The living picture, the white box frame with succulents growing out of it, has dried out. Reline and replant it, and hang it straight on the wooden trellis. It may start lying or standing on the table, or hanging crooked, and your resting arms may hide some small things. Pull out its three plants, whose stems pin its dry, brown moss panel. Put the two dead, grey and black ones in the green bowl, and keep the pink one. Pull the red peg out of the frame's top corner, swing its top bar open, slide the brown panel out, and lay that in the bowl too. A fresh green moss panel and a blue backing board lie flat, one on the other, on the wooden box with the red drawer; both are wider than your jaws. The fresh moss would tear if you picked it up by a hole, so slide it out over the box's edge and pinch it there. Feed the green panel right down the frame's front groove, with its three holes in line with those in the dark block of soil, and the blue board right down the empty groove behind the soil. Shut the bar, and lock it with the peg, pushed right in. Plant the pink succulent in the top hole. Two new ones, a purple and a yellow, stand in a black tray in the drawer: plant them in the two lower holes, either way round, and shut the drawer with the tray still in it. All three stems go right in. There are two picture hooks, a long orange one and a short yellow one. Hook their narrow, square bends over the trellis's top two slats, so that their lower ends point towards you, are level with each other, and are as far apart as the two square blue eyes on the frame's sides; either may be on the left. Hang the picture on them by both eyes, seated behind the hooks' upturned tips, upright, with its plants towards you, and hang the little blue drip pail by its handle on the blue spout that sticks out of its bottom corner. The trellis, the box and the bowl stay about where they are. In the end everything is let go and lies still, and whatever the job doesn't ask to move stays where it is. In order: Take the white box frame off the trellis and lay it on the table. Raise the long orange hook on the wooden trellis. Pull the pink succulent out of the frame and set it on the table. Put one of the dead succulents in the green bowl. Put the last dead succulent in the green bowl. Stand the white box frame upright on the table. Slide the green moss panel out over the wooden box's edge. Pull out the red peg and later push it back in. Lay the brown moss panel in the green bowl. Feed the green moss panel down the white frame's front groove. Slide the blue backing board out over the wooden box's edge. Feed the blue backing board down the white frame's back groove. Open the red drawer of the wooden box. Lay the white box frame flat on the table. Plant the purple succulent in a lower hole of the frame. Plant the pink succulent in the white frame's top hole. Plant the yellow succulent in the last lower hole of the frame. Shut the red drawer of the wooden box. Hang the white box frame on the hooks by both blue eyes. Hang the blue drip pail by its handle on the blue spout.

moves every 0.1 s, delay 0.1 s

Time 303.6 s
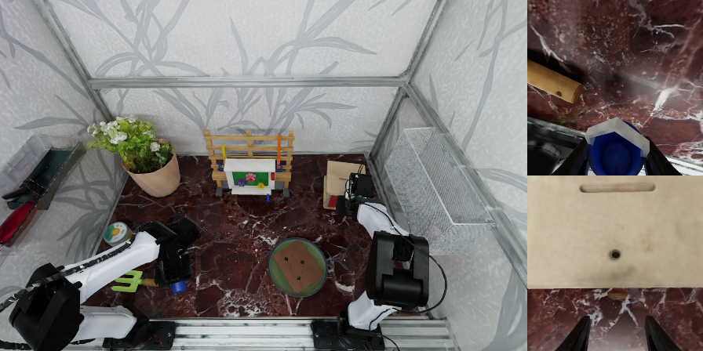C550 R573703381510583555598500483047 L430709316491599489595512528045

L509500539515507508490
L513498546519508507490
L515497546520507506490
L518496549521507505490
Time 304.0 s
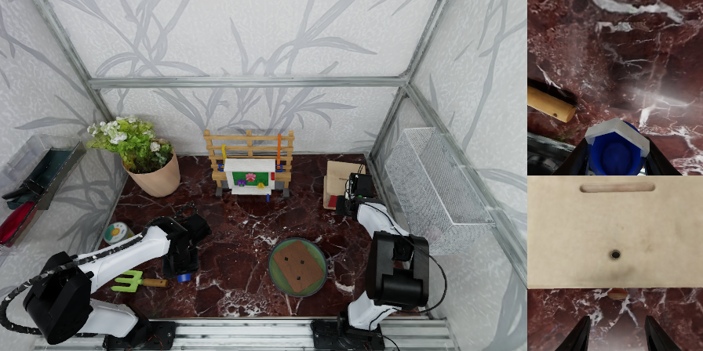C550 R573703381510583555598500483047 L433709326484599502596515523045

L520495550522507505490
L520495548521507504490
L523493549522506504490
L525492550523506504490
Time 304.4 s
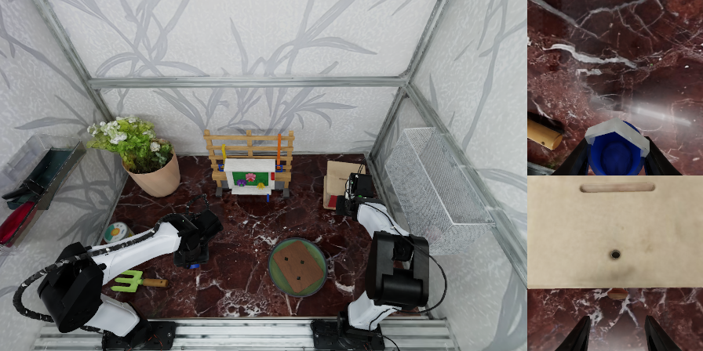C550 R573703381510583555598500483047 L439709336480596519597516518045

L525492548523506504490
L528491548524505504490
L530490548525505503490
L529489546523504503490
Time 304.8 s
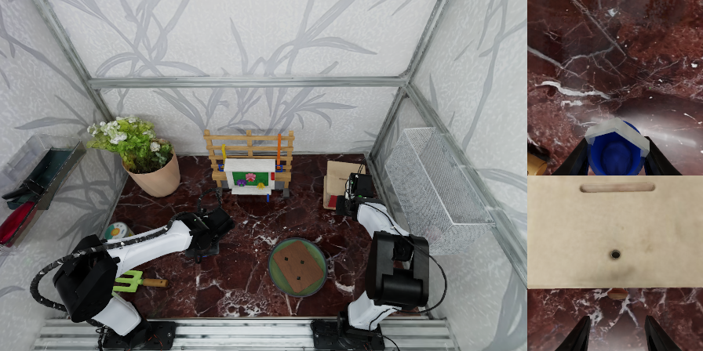C550 R573703381510583555598500483047 L446709346478591536597518514045

L532488546525504502490
L534486546526503502490
L533487542525503501490
L536486541526502501490
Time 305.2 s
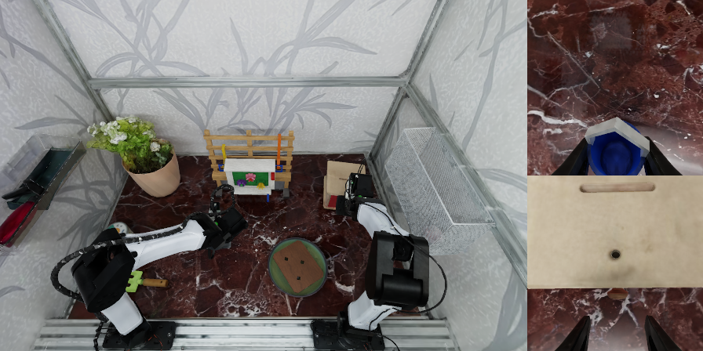C550 R573703381510583555598500483047 L455708355478583552598518513045

L538484540527502500490
L536484537525501500490
L539482535526500499490
L540481534528500498490
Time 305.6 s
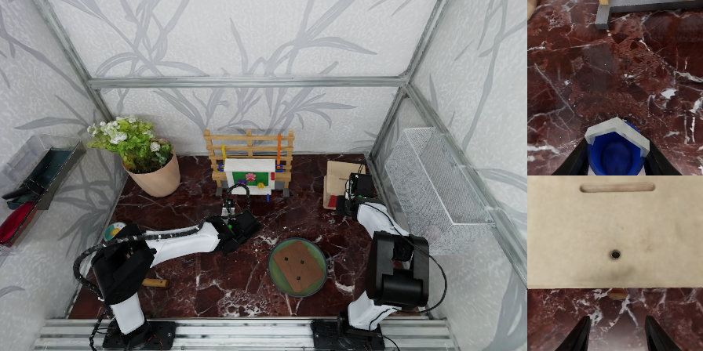C550 R573703381510583555598500483047 L464707362479573565598517512045

L536481529526499498490
L539481525527498497490
L542479524529497497490
L536480522526497496490
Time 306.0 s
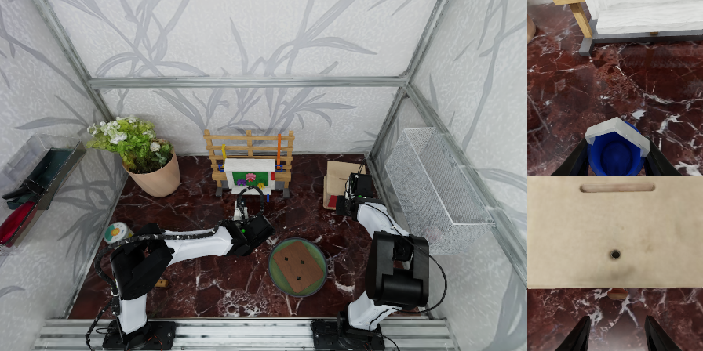C550 R573703381510583555598500483047 L476706367480559578598515513045

L537481517527496495490
L537480514527495494490
L532480513524495494490
L531484512522496494490
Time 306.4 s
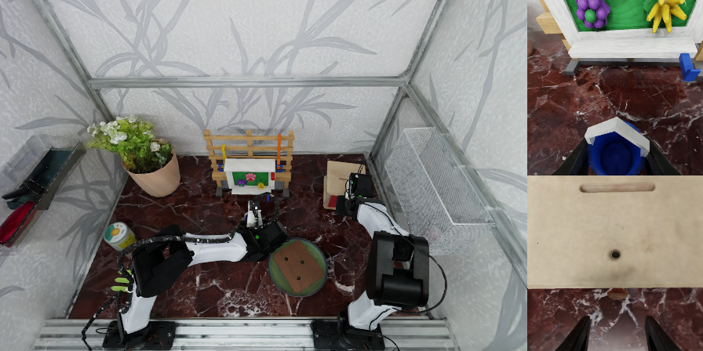C550 R573703381510583555598500483047 L488705369482543589598510515045

L525486514519495494490
L524488516517495495490
L517490513514496495490
L513492512511496496490
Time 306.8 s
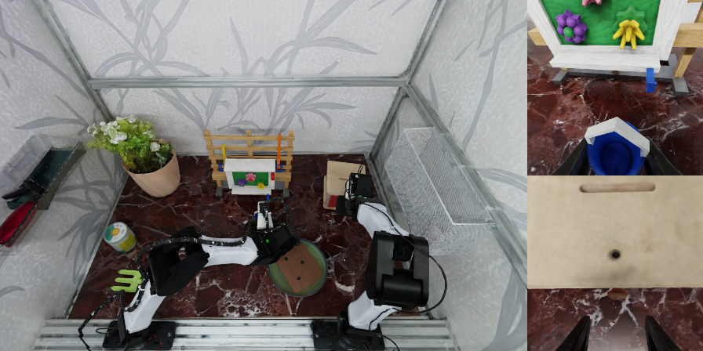C550 R573703381510583555598500483047 L494705373481534592598506518045

L510493512509497497490
L509494513508497497490
L507496513507497497490
L505496512506497497490
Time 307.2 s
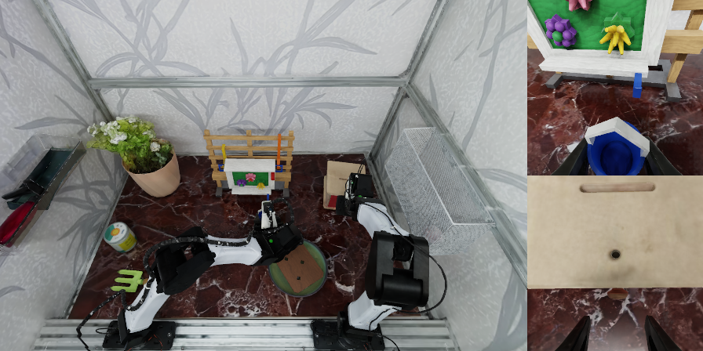C550 R573703381510583555598500483047 L496705374482532593598505518045

L506496512506497497490
L505497512506497497490
L504497513506497497490
L502496511506496497490
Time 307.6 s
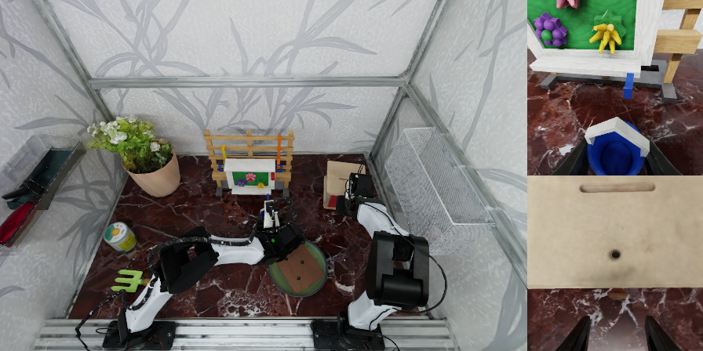C550 R573703381510583555598500483047 L498706375482531593598505517045

L500495510505496497490
L500494508505496497490
L499494507505497497490
L498495507505497498490
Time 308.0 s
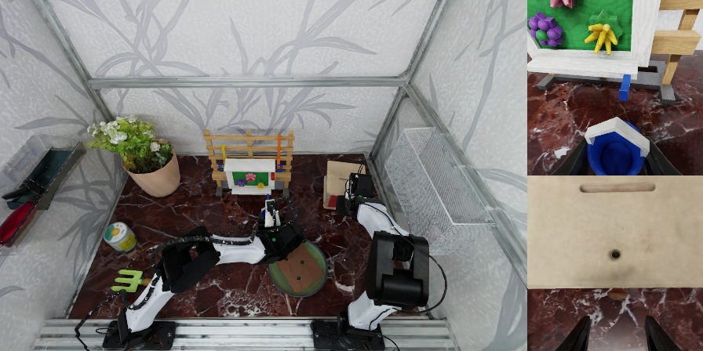C550 R573703381510583555598500483047 L499706376482531594598504518045

L498496507505497498490
L498497506504497498490
L499498504503498499490
L500498502
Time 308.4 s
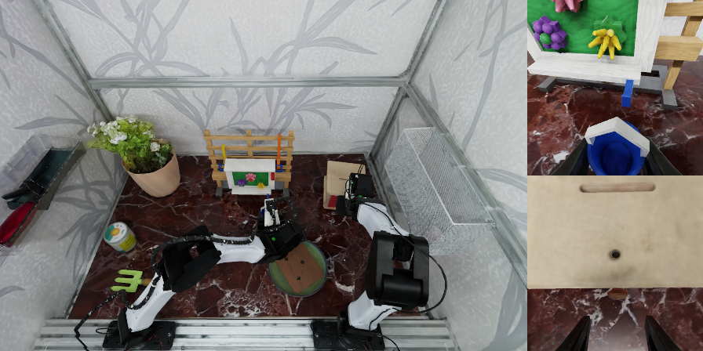C550 R573703381510583555598500483047 L498706378480528594598503520045

L502496501
L502497500
hold
hold
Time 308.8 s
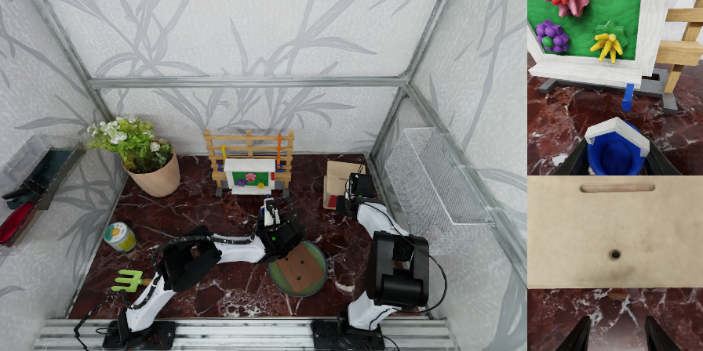C550 R573703381510583555598500483047 L498705378480527594598501521045

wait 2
L501501503
L502501505499501500490
L502502508498502500490
L501503508
L501503509
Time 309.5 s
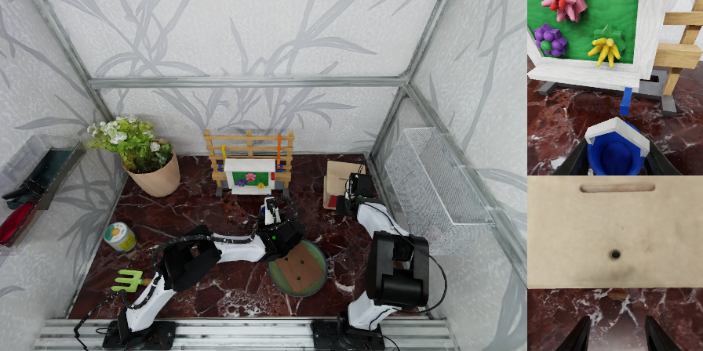C550 R573703381510583555598500483047 L498704380480526594598502521045

L503503509
L504503508498502499490
L504503505498502499490
L503504503498502499490
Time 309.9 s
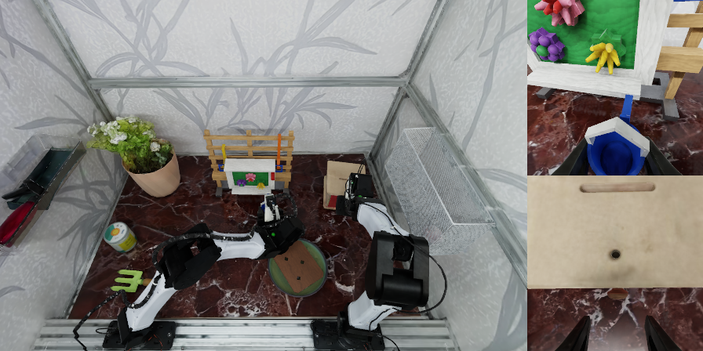C550 R573703381510583555598500483047 L498704382479527594598502521045

L503504501498502499490
L503505501498502499490
L503505501498502499490
L503504501
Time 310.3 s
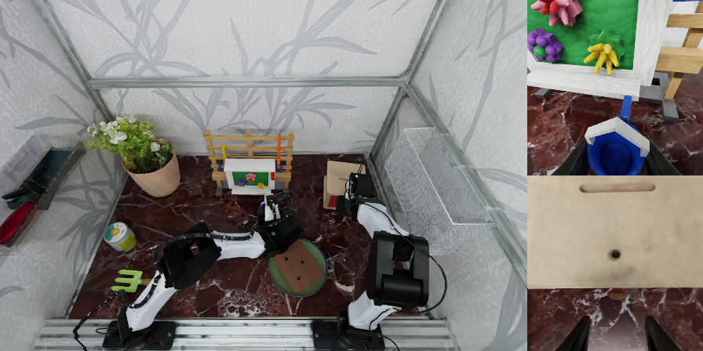C550 R573703381510583555598500483047 L499704382480527594598502520045

L502503501
hold
hold
hold
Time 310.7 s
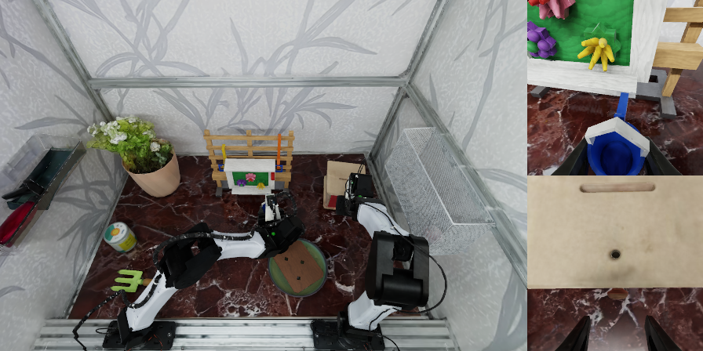C550 R573703381510583555598500483047 L499705382481529594598502519045

hold
L500499504
L501498507499501500490
L500498510
L500498511
L500500510
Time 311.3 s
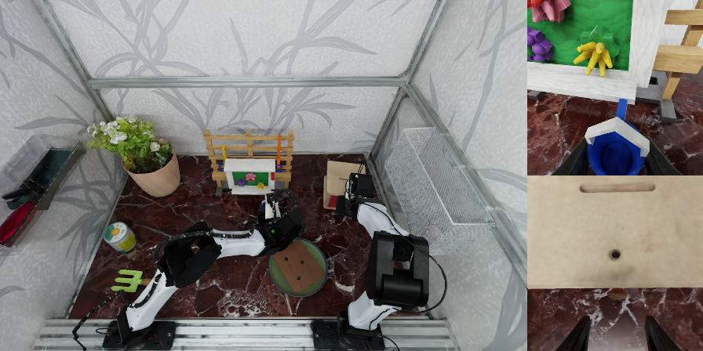C550 R573703381510583555598500483047 L499704385482529594598501519045

L502501510
L502501509
L501500508
L501498506501500499490
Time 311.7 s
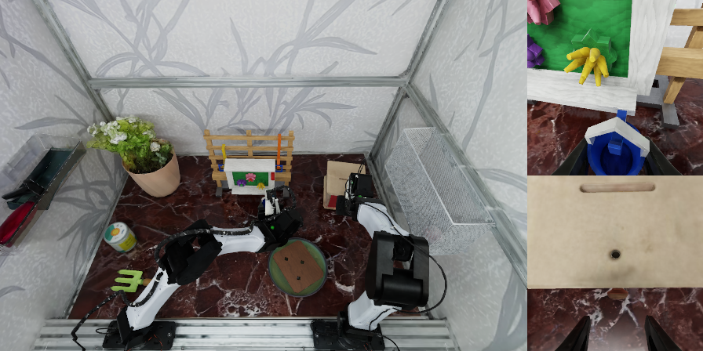C550 R573703381510583555598500483047 L499705388482530594598502519045

L502497504
L502500502
L502504500
L501506499
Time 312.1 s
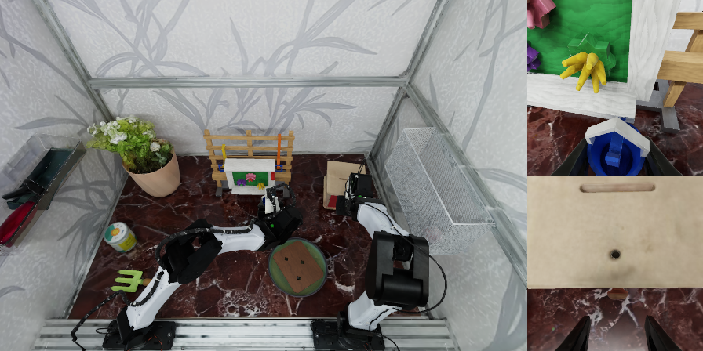C550 R573703381510583555598500483047 L499705389482529594598501519045

L500508499
L500509499
L499508498
L499506498
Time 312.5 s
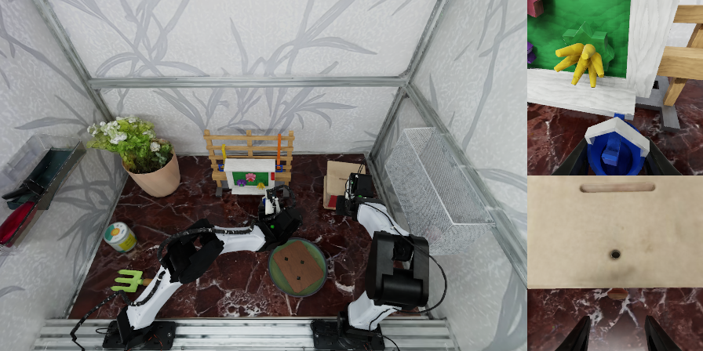C550 R573703381510583555598500483047 L500707389482529594598500519045

L498505498
L498505498
L498505497
L498505497
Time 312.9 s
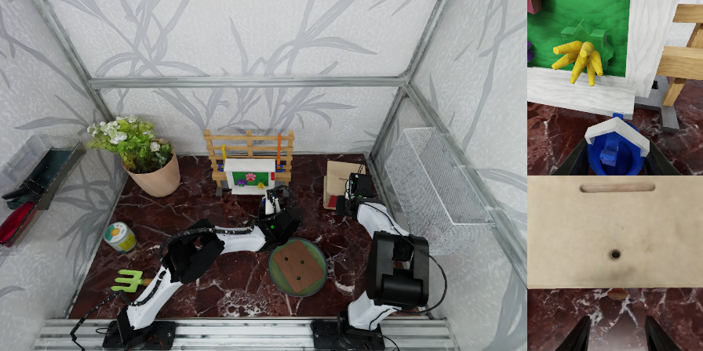C550 R573703381510583555598500483047 L500706389482529594598499519045

L498505497
L498504498
L499503498
hold
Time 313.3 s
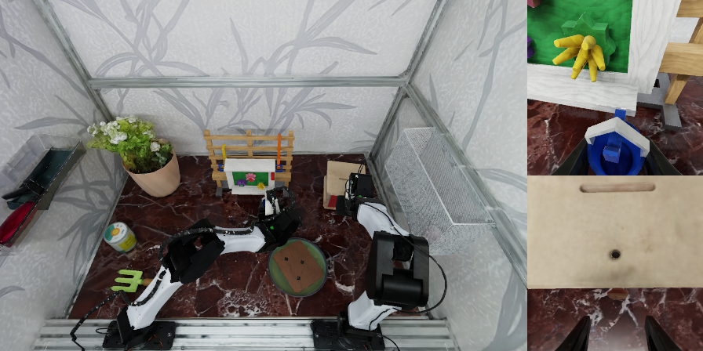C550 R573703381510583555598500483047 L499708389482529594598501519045

hold
hold
hold
L500500500500500501524
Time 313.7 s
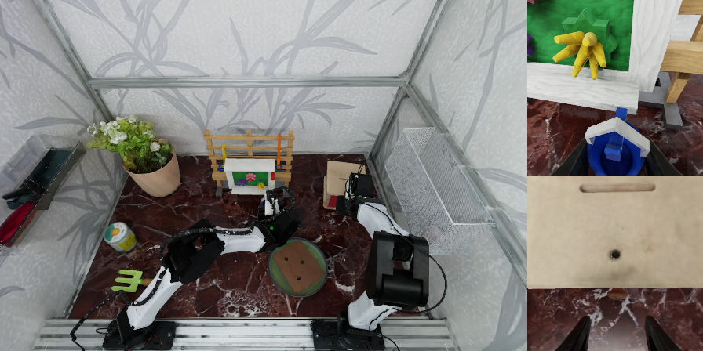C550 R573703381510583555598500483047 L499708389482529594598501519046

L500500500500500501524
L500499500500500500521
hold
hold
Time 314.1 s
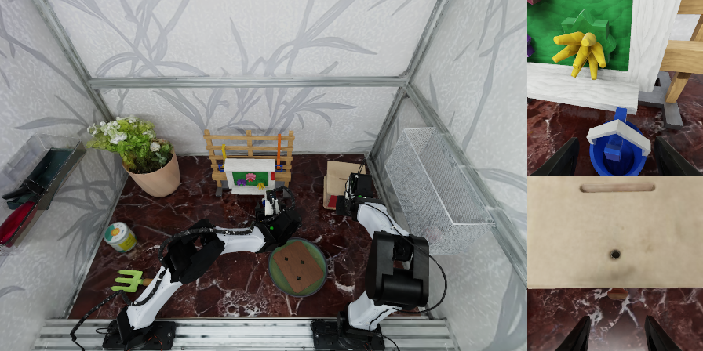C550 R573703381510583555598500483047 L499708389482529594598501519067

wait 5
L502496491
L505492482
L505488474
L507481467
L503469464503504499500
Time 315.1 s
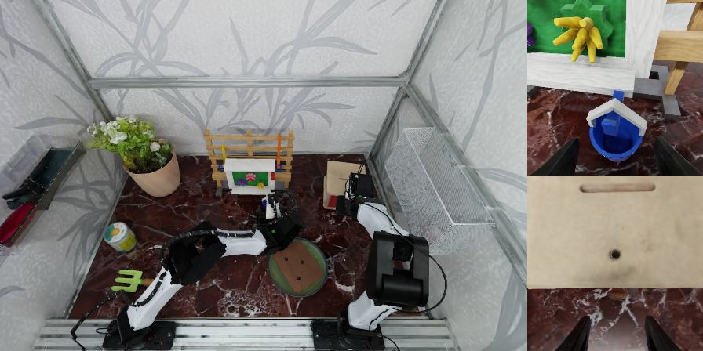C550 R573703381510583555598500483047 L501710383482531594598504517067

L498457464506506498500
L493446466510512497500
L495439471514516495500
L497440475514518494500
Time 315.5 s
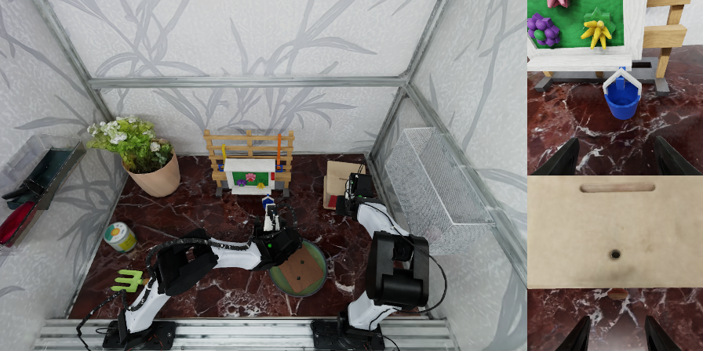C550 R573703381510583555598500483047 L496703369493526596600508505067

L503442479514519493500
L508448484512517492500
L510455487510515493500
L511464493507510493500
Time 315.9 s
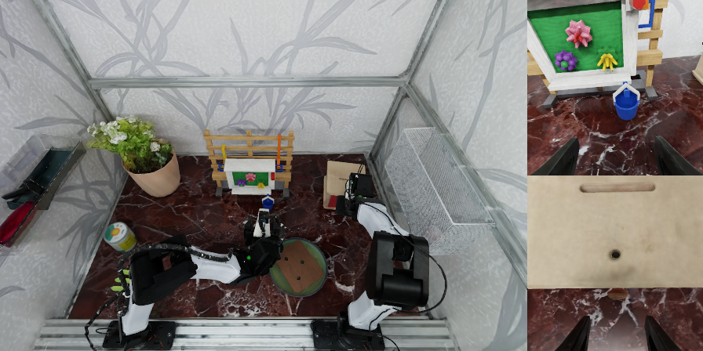C550 R573703381510583555598500483047 L495695364506519598600507493067

L510472496505507494500
L508477498504505494500
L506480498503504495500
L505481497502503495500
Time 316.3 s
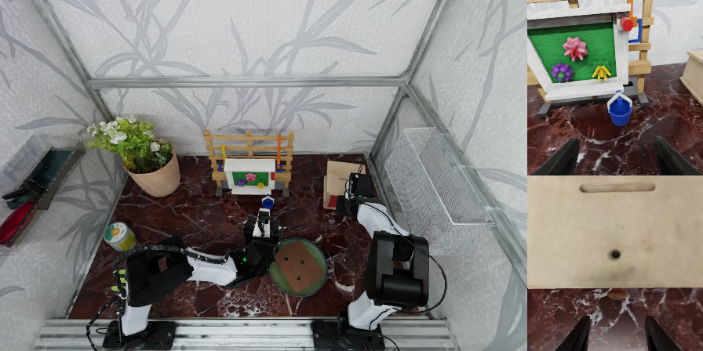C550 R573703381510583555598500483047 L496692364509516598599506490067

L505482498502503496500
L504484498502503496500
L503489498501502497500
L502496499
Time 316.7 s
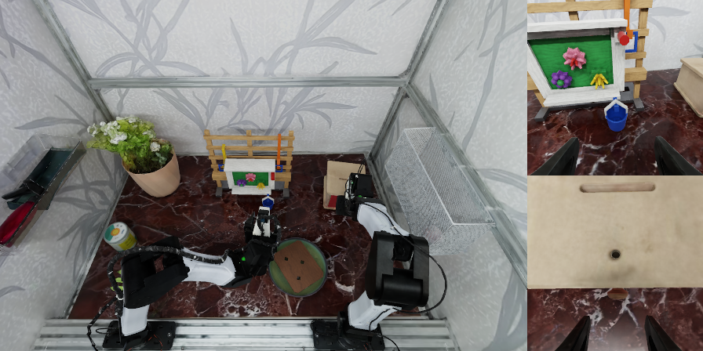C550 R573703381510583555598500483047 L497688363513514598599502487067

hold
L500502500
L499502500
L499502500
L499502500
L499502500
L499502500
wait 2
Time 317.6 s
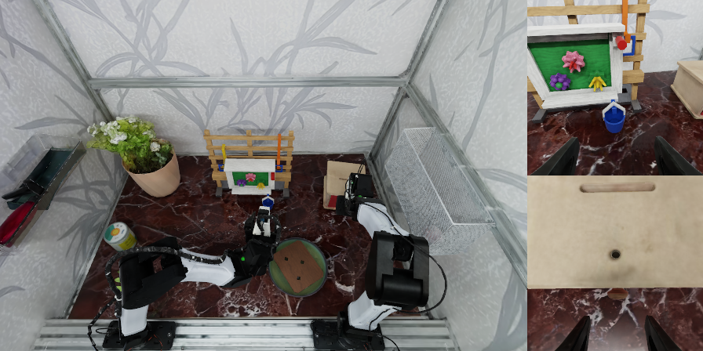C550 R573703381510583555598500483047 L497688363513514598599502487067

hold
hold
hold
hold
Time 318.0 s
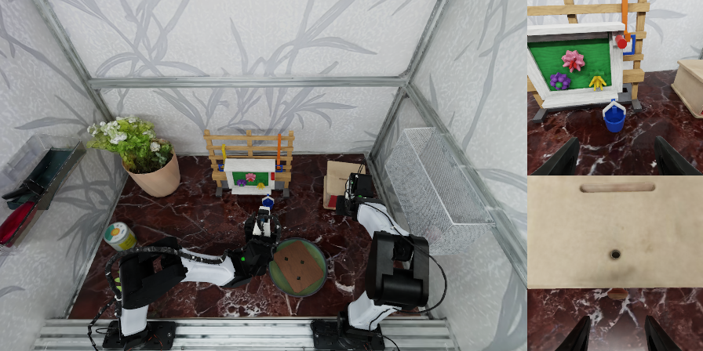C550 R573703381510583555598500483047 L497688363513514598599502487067

hold
hold
hold
hold
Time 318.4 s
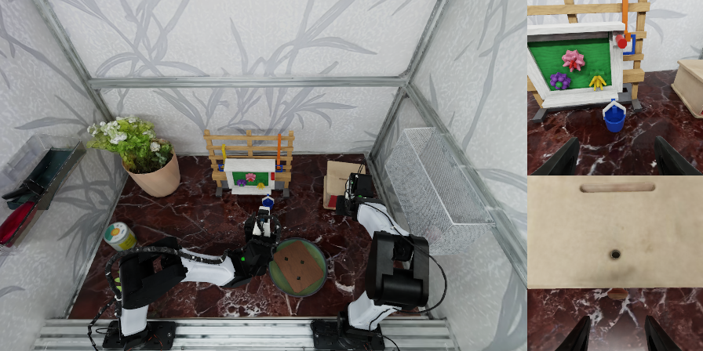C550 R573703381510583555598500483047 L497688363513514598599502487067

hold
hold
hold
hold
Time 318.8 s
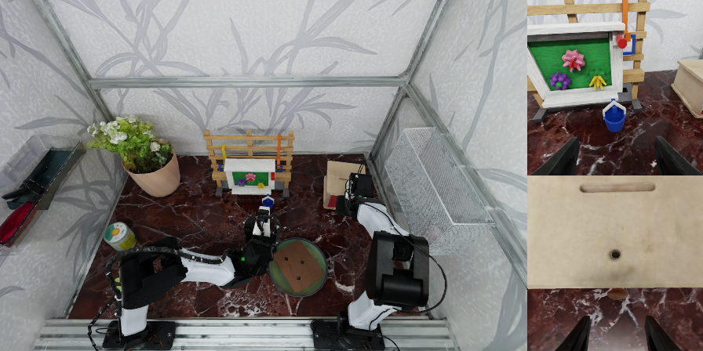C550 R573703381510583555598500483047 L497688363513514598599502487067

hold
hold
hold
hold
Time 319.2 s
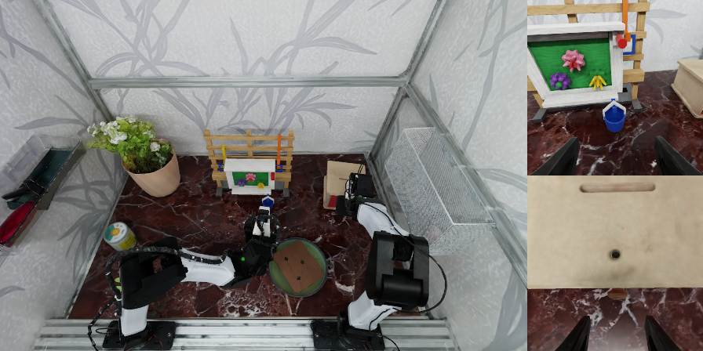C550 R573703381510583555598500483047 L497688363513514598599502487067

done
